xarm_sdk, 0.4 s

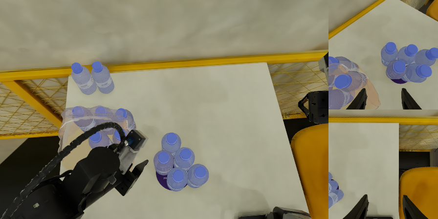R 273 -353 307, 46 0 -89, 0 -100 0, 51. L 198 73 224, 50 -53 -69, -73 -69 0, 51. Camera 68 14 821, 39 -3 -92, -7 -100 0
right.set_servo_cartesian([273.0, -353.2, 306.7, 179.8, -27.6, 0.1])
right.set_gripper_position(466)
left.set_servo_cartesian([198.5, 73.0, 224.2, 179.9, -46.6, -46.6])
left.set_gripper_position(467)

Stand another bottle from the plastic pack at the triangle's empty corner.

right.set_servo_cartesian([272.9, -353.4, 306.6, 179.8, -27.5, 0.0])
right.set_gripper_position(472)
left.set_servo_cartesian([215.7, 145.2, 221.4, 180.5, -44.8, -34.6])
left.set_gripper_position(472)
